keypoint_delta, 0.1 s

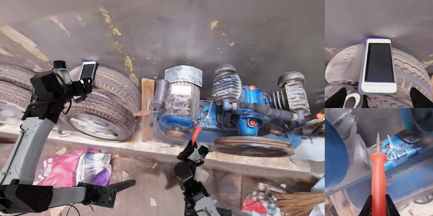R 90 722 111, 23 36 91, 86 36 -36, 20. L -420 553 374, -3 56 83, 100 0 4, 94. Camera 1580, -7 92 38, 100 7 0

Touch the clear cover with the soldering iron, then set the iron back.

R508514523508494497475479514 L497492500509491502500491508
